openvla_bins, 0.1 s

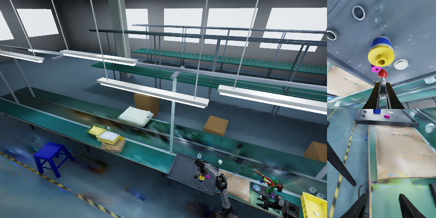R 990 969 1600, -70 14 70, 52 -58 64, 53. L 458 767 1794, 21 70 69, -54 -50 67, 11. Camera 1754, 0 -84 -54

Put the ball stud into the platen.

128 128 128 128 128 128 150 128 128 128 128 128 128 0
